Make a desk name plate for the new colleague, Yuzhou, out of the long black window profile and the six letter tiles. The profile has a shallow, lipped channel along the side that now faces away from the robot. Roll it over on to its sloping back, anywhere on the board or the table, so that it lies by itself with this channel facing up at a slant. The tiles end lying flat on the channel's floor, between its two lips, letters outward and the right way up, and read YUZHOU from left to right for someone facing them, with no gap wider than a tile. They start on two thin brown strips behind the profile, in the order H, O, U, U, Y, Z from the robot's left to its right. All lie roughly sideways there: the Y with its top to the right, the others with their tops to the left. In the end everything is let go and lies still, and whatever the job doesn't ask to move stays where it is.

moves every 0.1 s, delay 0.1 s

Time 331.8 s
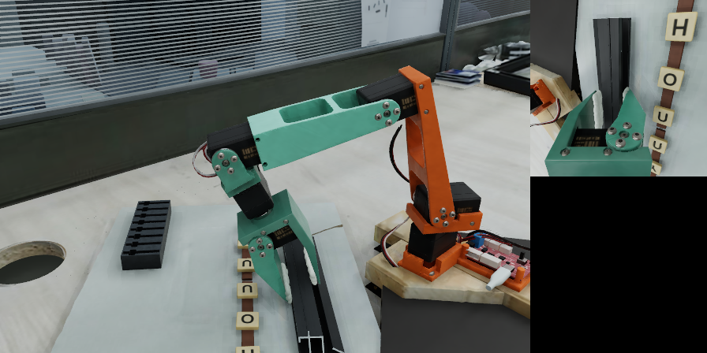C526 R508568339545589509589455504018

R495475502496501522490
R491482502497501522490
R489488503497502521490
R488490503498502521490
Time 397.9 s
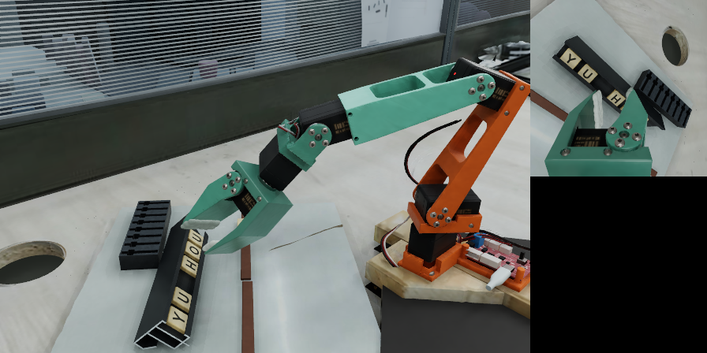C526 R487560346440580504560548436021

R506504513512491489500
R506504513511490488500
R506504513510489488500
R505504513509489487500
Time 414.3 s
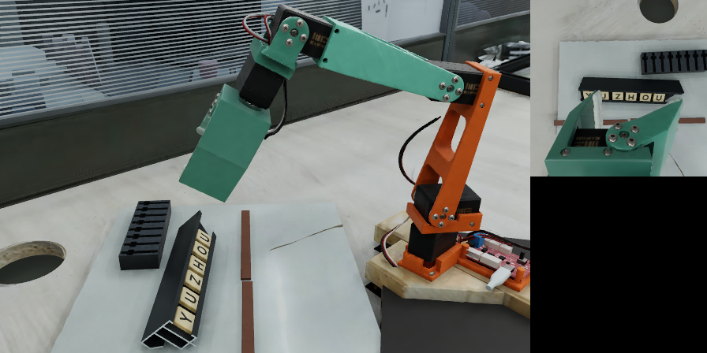C526 R488545340452588497503498400057

hold
hold
hold
hold
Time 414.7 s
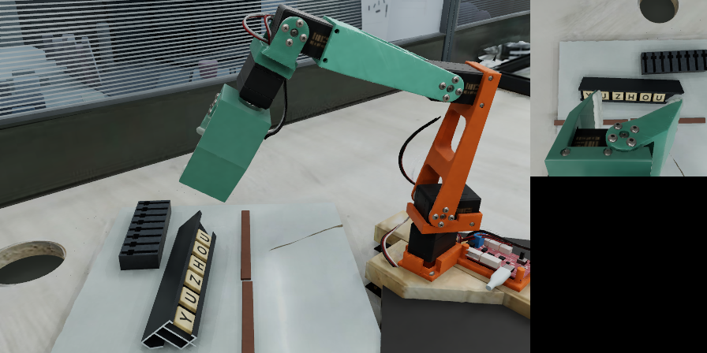C526 R488545340452588497503498400057

hold
hold
hold
hold
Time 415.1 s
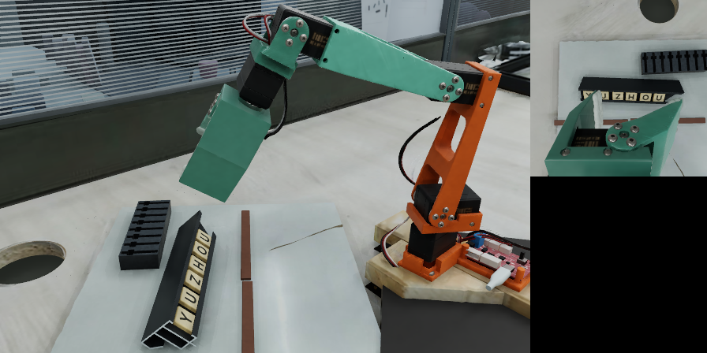C526 R488545340452588497503498400057

done
